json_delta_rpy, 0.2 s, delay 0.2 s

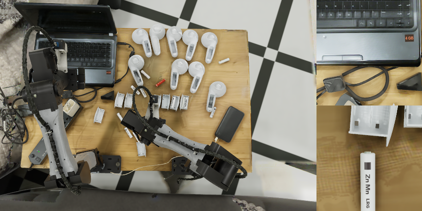R 162 -22 57, 33 -3 -94, -8 -100 1, 25. L 277 248 306, 48 2 -88, -1 -100 -2, 93. Camera -17 -50 1263, 20 1 -98, 2 -100 0

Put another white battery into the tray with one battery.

{"right": {"position": {"x": 3.1, "y": 0.2, "z": -7.1}, "grip": 0.28}}
